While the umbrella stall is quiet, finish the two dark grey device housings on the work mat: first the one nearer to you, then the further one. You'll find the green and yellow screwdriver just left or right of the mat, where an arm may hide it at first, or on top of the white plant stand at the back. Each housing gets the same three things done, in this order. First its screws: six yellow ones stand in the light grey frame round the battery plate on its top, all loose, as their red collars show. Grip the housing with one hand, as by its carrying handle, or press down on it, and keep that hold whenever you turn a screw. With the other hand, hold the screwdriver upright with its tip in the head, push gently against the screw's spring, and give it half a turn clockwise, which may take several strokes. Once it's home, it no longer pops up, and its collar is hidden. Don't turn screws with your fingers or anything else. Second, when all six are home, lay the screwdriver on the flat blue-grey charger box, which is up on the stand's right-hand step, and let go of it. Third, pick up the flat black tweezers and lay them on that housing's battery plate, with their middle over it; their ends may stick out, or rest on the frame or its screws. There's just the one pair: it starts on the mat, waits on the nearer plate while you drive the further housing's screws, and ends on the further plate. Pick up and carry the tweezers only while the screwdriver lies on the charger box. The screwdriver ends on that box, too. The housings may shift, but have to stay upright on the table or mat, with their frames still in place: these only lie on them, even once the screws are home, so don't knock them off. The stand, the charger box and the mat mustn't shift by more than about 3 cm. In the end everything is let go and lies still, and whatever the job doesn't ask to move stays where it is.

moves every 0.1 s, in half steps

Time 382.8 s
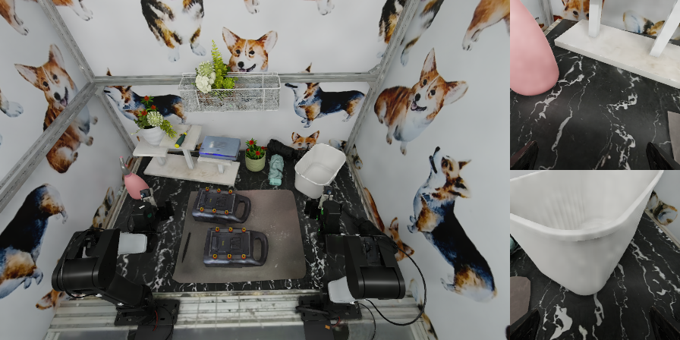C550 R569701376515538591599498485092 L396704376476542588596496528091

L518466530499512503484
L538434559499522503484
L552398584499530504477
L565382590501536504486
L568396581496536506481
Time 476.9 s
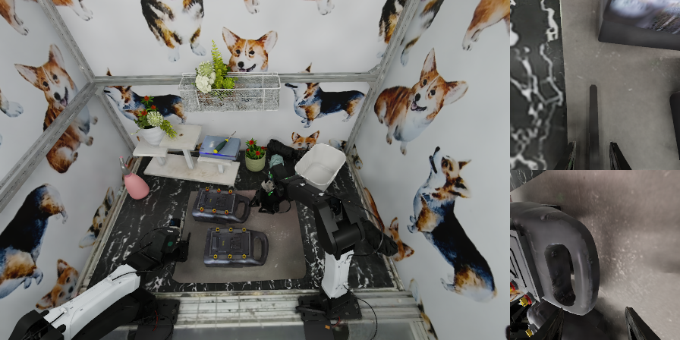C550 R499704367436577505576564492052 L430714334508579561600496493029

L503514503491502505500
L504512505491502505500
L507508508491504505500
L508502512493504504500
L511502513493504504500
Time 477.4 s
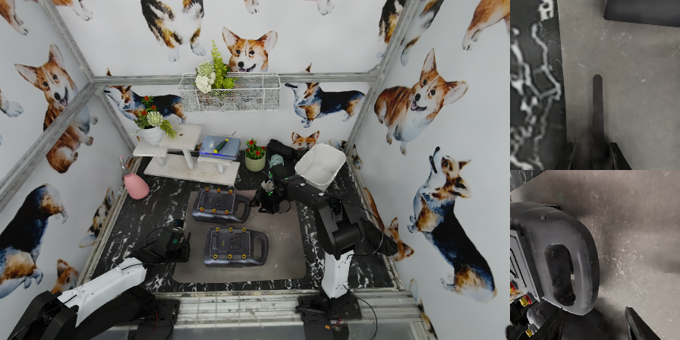C550 R499704367436577505576564492052 L430719334504584553600500493028

L500500500500500500500
L500500500
hold
hold
L500500500498500501471
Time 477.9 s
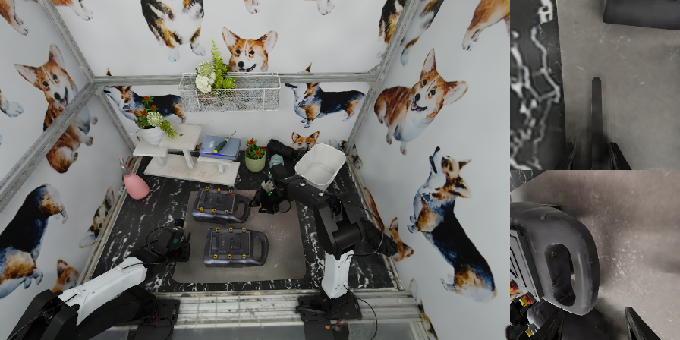C550 R499704367436577505576564492052 L430719334504584554600499493020

L500502500496500501471
L499502498496500501489
L499502498496500501492
L499502498496500501492
L499502498496500501492
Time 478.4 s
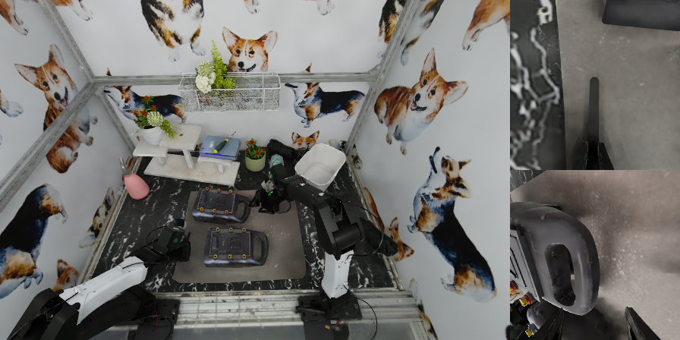C550 R499704367436577505576564493052 L430719335504584554600500493008

hold
L499502496
L499502496
L499502496
L499502496
L499502496
L499502496
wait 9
L504456494
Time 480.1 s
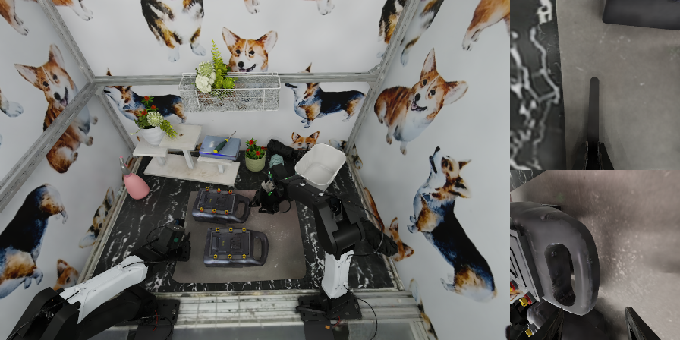C550 R499704367436577505576564493052 L430719334504585553600500493008

L507412489498498501493
L511376475497492499493
L516362463499488498493
L497376440494482502493
L480388425491478505493
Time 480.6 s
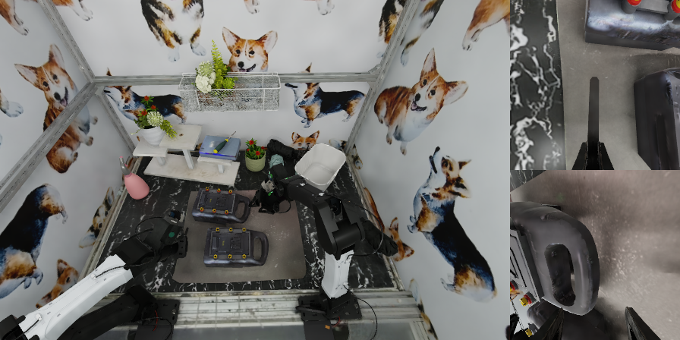C550 R499704367436577505576564493052 L434695328506586551600497495008

L476390426494478506493
L482386432498480507493
L511424469501488508493
L537462503502492508493
L558496530502496508493
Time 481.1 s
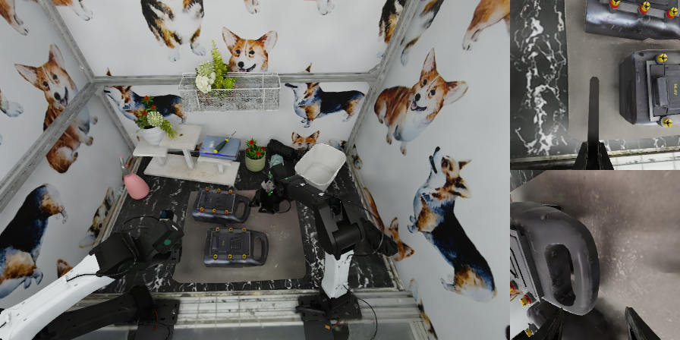C550 R499704367436577505576564493052 L437679318501589546600500497008

L574508541508502504493
L587500549515504493493
L598498555519506488493
L579488548520504485493
L584492546519502488493
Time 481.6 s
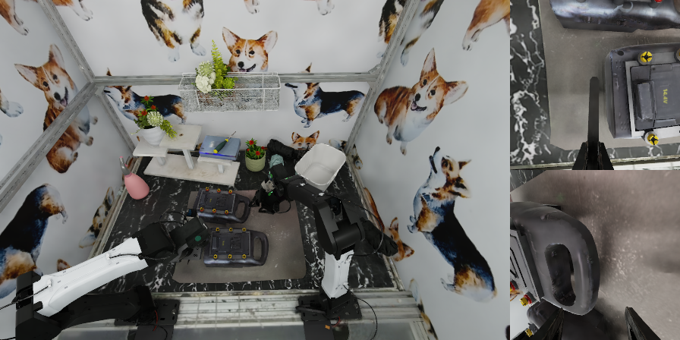C550 R499704367436577505576564493052 L448685322498591542600506493008

L589496547519500488493
L600502548519500488493
L581500543519498488493
L574492539520492485493
L569486539520490485493
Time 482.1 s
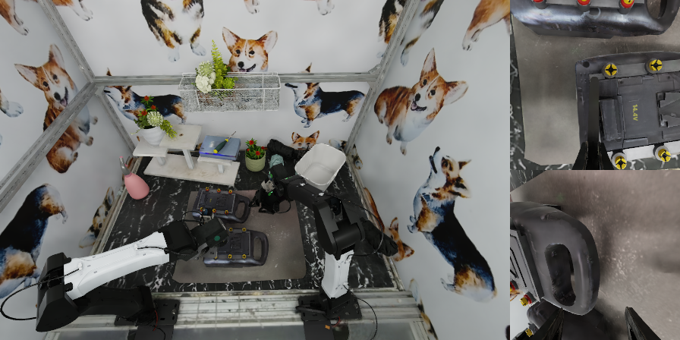C550 R499704367436577505576564493052 L460690325498590543600506492008

L569486537519488488493
L559490533520488489493
L550488530518490490493
L543486528518490490493
L542486526518492490493
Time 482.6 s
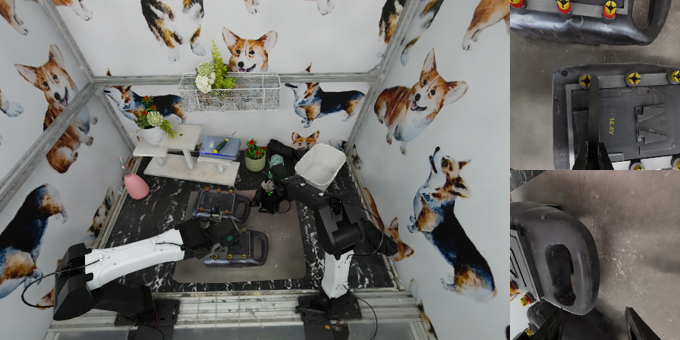C550 R499704367436577505576564493052 L466691328496589545600506498008

L542486526518492490493
L542488524516494491493
L540488525516494491493
L535486524516494491493
L530484522516496491493
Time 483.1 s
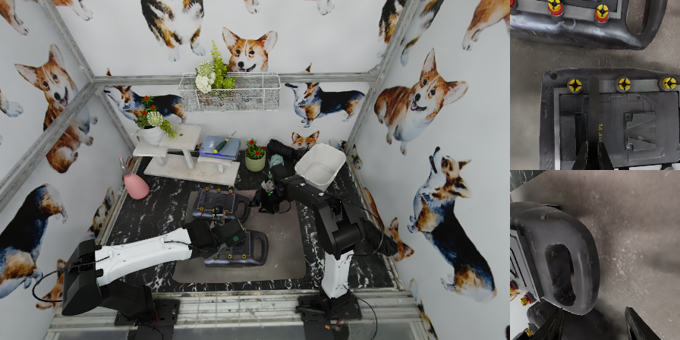C550 R499704367436577505576564493052 L469692329495589546600505501008

L527482519516498491493
L525482519514498491493
L525482517515500493493
L525482519515500493493
L522486516513500494493
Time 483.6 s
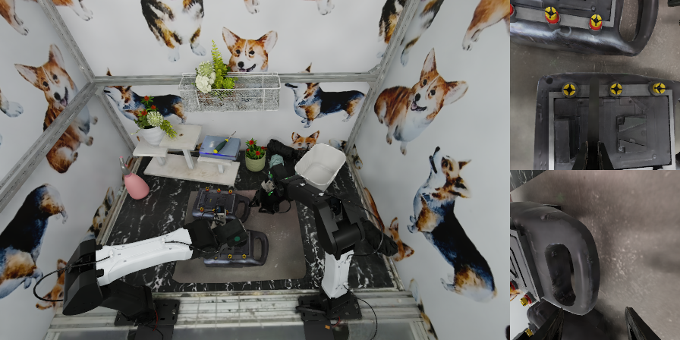C550 R499704367436577505576564493052 L471691330497587549600503501008

L514492512509498495493
L506496506
hold
hold
hold
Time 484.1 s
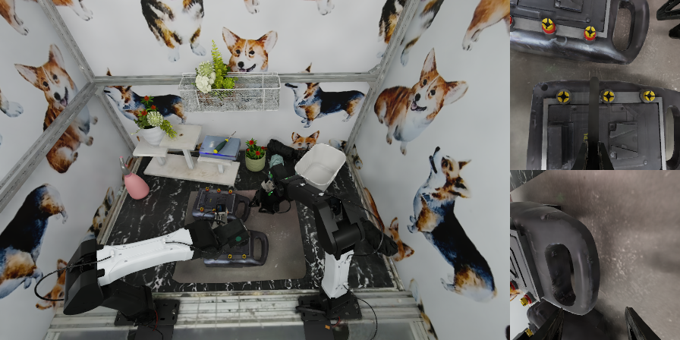C550 R499704367436577505576564493052 L473690331498585552600501502008

hold
L499508496497500503493
L498512494496500506493
L498516494496500508493
L496518493494500508493
L493518492494498508493
L491516492494498508493
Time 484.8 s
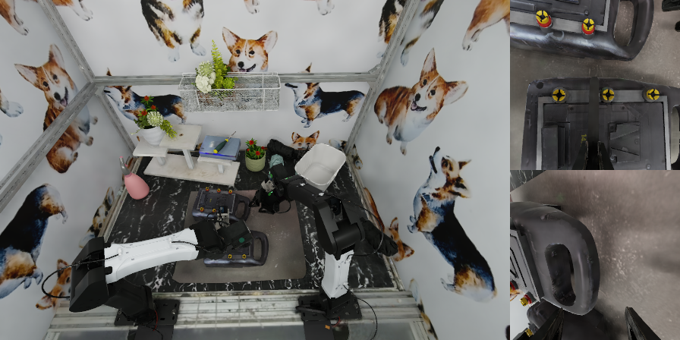C550 R499704367436577505576564493052 L473693331495586551600504503008

L491518492495498510493
L491518490493498511493
L491518490495498510493
L491518492495498510493
L489518493495500510493
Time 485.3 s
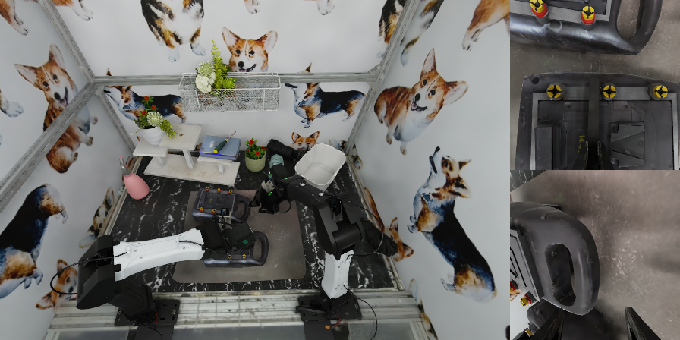C550 R499704367436577505576564493052 L474696330491587549600508503008

L490518495495500510493
L490518495495500510493
L490520495495500510493
L490518495495500510493
L490514495494500508493
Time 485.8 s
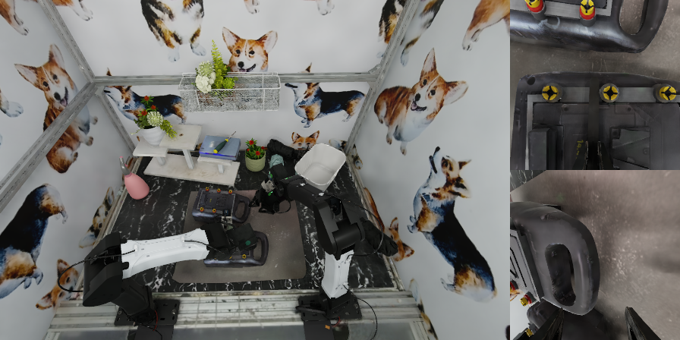C550 R499704367436577505576564493052 L474698331489587549599511504008

L489514493494500506493
L489512491494500506515
L489512491494500506515
L489512491494500506512
L489510491494500506500
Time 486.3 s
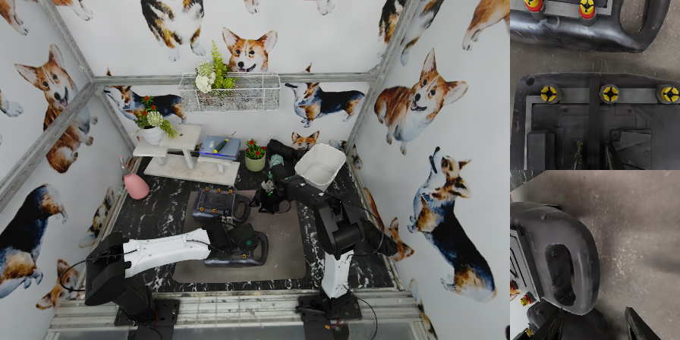C550 R499704367436577505576564493052 L473698331487587548599513504022

L489508491495500504500
L491508492
L494506494
L494506494
L494506494
L494506494
L494506494
L494506494
L500500500500500500500
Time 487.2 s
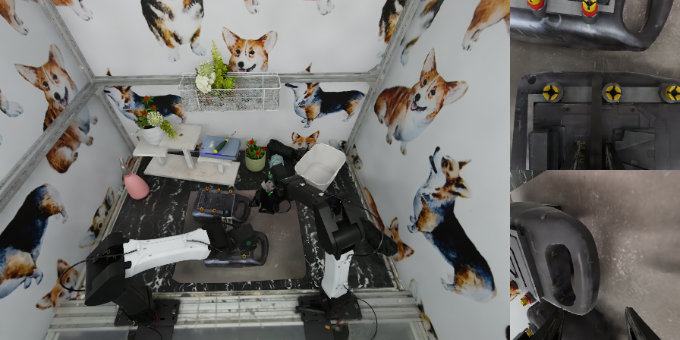C550 R499704367436577505576564493052 L473699330487587548599513504022

hold
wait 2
L500462513499500496500
L498424526498502492500
L498414553497506484507
L499414582504508473507
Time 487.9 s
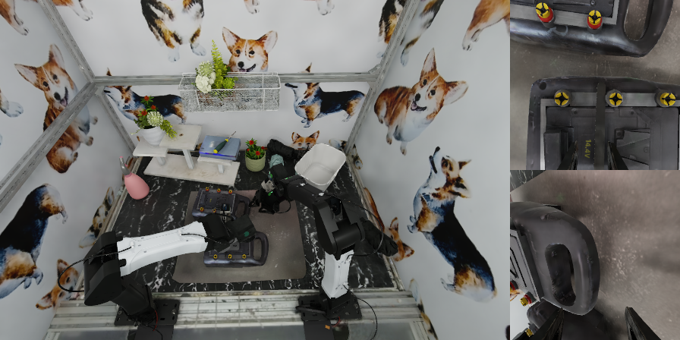C550 R499704367436577505576564493052 L471693333489589543599511504026

L498430591507512470500
L505438595512518471506
L518436601519522469506
L524430606525524467500
L526420612531526467505
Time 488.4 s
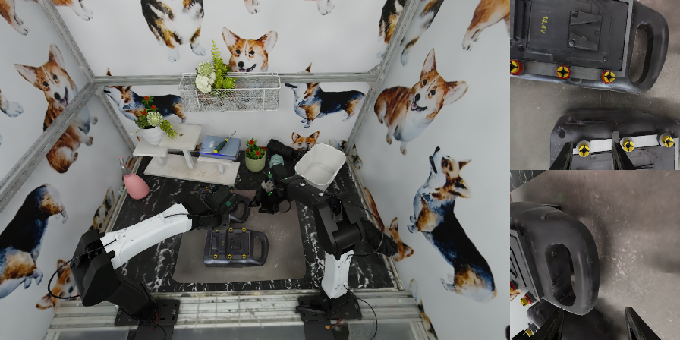C550 R499704367436577505576564493052 L466689348501591541600499500035

L524414614538528467505
L525410616542528467500
L524406618546528473500
L522402619549526476500
L520400620551526477500
